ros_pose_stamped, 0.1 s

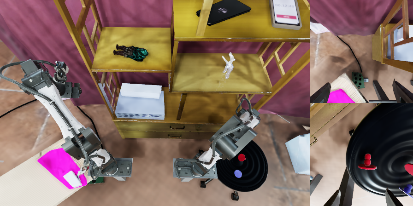R 151 -399 25, -9 6 -99, -53 -85 -1, 64. L 275 381 311, 49 -1 -87, -1 -100 0, 92. Camera -163 -16 983, 49 1 -87, 2 -100 -1
right_pose: {position: {x: 0.1512, y: -0.3994, z: 0.0254}, orientation: {x: -0.960, y: 0.276, z: 0.052, w: 0.018}}
right_gripper: {position: 0.0636}
left_pose: {position: {x: 0.2747, y: 0.3806, z: 0.3114}, orientation: {x: 0.967, y: -0.004, z: 0.255, w: 0.002}}
left_gripper: {position: 0.0918}

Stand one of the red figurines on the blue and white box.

right_pose: {position: {x: 0.1557, y: -0.4057, z: 0.0223}, orientation: {x: -0.960, y: 0.275, z: 0.051, w: 0.018}}
right_gripper: {position: 0.0634}
left_pose: {position: {x: 0.2747, y: 0.3806, z: 0.3114}, orientation: {x: 0.967, y: -0.004, z: 0.256, w: 0.002}}
